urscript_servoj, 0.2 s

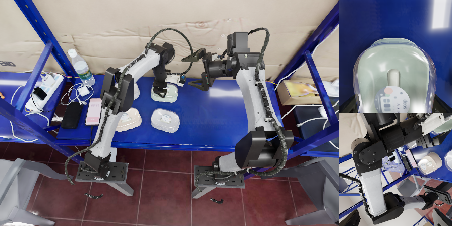R joints 4 82 85 -60 -58 56, 304 -88 309, 23 86 -45, -42 -33 -84, 92. L joints -28 136 122 -73 9 67, 406 5 56, -3 -15 -99, -100 9 1, 88. Camera -164 -28 848, 48 0 -88, 4 -100 2
servoj([0.0683, 1.4345, 1.4803, -1.0514, -1.0067, 0.9707]) # right
rq_move(4) # right
servoj([-0.4886, 2.3687, 2.1226, -1.2707, 0.1484, 1.1613]) # left
rq_move(14) # left

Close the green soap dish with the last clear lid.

rq_move(1) # right
servoj([-0.4858, 2.3719, 2.1134, -1.2559, 0.1464, 1.1608]) # left
rq_move(45) # left
